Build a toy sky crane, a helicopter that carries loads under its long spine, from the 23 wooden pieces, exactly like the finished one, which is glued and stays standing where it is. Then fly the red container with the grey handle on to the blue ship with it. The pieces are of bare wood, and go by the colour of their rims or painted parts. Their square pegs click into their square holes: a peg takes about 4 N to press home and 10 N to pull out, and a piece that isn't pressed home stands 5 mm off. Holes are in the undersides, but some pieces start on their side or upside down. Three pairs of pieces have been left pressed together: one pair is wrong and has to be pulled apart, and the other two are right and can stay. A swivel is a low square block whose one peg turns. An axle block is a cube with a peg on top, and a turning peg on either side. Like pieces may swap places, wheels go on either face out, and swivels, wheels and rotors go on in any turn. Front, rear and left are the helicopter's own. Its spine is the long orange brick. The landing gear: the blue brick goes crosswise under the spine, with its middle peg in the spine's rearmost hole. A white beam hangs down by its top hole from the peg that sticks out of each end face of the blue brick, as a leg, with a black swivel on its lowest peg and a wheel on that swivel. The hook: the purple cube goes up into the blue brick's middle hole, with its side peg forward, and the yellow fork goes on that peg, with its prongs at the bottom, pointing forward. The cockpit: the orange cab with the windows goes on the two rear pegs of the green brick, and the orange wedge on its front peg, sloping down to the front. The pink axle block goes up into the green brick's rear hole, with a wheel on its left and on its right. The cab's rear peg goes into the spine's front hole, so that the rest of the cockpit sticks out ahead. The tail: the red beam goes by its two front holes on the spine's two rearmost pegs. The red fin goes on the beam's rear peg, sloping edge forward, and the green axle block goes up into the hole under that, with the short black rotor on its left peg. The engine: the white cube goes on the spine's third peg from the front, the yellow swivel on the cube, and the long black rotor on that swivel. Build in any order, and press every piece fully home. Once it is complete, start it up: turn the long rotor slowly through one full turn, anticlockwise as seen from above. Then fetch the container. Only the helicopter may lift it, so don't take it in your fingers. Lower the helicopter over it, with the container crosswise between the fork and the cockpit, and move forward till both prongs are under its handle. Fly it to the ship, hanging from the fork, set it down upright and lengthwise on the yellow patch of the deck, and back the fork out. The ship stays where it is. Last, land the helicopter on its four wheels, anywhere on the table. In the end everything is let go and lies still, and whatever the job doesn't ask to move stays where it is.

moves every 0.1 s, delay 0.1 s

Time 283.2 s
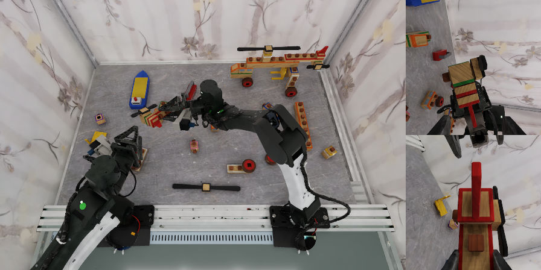C563 R459673360401504486491410542031 L443662337522516596504401516049

R539513507477511487490
R540514504477511487490 L501502499
R540514502478511488490
R540514499478511488490
R541515497477511488490
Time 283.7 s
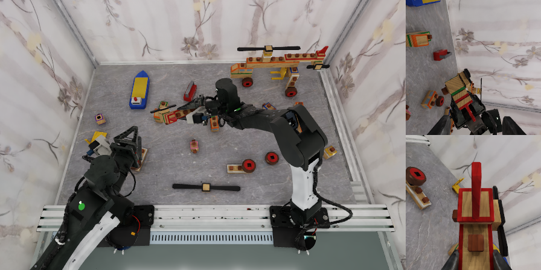C563 R475679363401517497485426566031 L443663336522517596504401517049

R541517494476511489490 L501499500
R541518491476511489490
R541519487476511490490 L501498500
R541519485476510490490
R528513487483507493490
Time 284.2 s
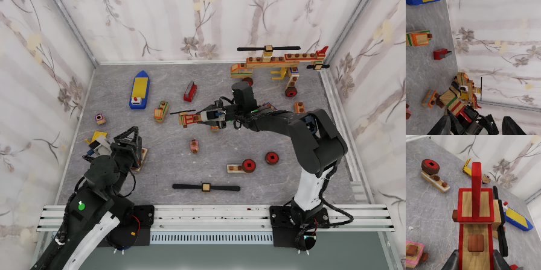C563 R491686362405530504488449585031 L443662336523517596504401517049

R527514486483507493490
R529517483481508493490
R525515483484506494490
R526518482483507494490
R527522482483507494490
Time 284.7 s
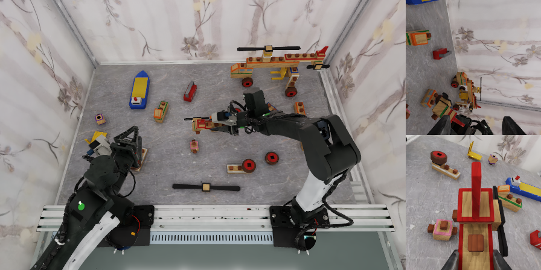C563 R503693358408539507495470595031 L444662336523517596504401517049

R525523481484507494490
R526524479483507494490
R526524477482508495490
R522520479485506496490
R518521481487506496490
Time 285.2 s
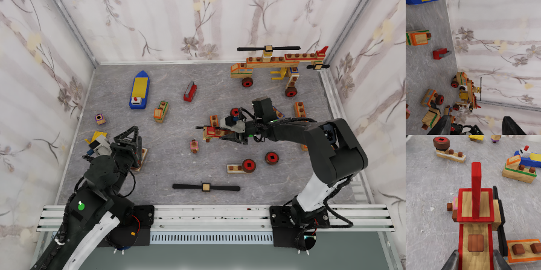C563 R512701353411546508502487599031 L444662336523517596504401517049

R514521483489504497490
R510516486491503498490
R506515491495502499490 L499499492
R502514495 L497498486
R501517494 L495497482
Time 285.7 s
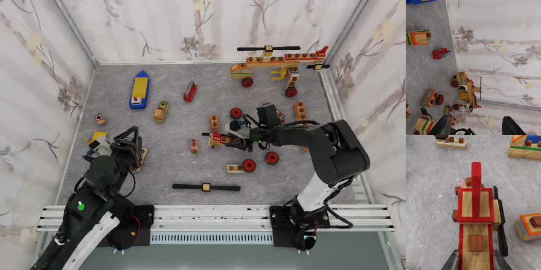C563 R517707349413549508507496600031 L444661335525516595504401515049

R501519494497500500490 L492500484
R501516494496500499490 L491506491497496501500
R501513494497500500490 L490508493497495502500
R501511495 L489508493497495502500
R501513494497499500490 L491505491498496501500
